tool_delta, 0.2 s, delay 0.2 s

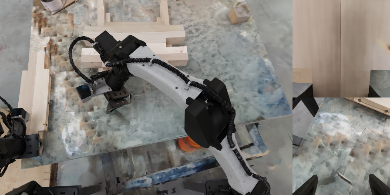R -126 638 234, -49 80 -34, -55 2 83, 82. L -361 700 102, -3 97 25, 99 0 10, 56. Camera 723, 2 93 36, 100 -3 0

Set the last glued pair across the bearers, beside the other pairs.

R500500500500500500501 L459483485490498536488
